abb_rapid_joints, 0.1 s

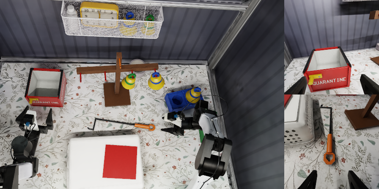R joints -17 117 76 -55 -57 -101, 373 -264 77, 17 82 -54, 98 -18 5, 54. L joints 2 97 22 75 10 6, 415 289 159, 99 -13 0, -13 -99 -7, 92. Camera 2 -2 1205, 42 -13 -90, -6 -99 12
T_ROB_R: MoveAbsJ [-16.7,117.2,76.1,-55.2,-56.7,-101.2], vmax, fine, tool0;
T_ROB_R: g_MoveTo 54.0;
T_ROB_L: MoveAbsJ [1.8,97.1,21.9,74.8,10.2,5.6], vmax, fine, tool0;
T_ROB_L: g_MoveTo 91.9;

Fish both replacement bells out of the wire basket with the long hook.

T_ROB_R: MoveAbsJ [-17.1,117.3,75.2,-55.6,-58.0,-101.2], vmax, fine, tool0;
T_ROB_R: g_MoveTo 54.1;
T_ROB_L: g_MoveTo 92.0;
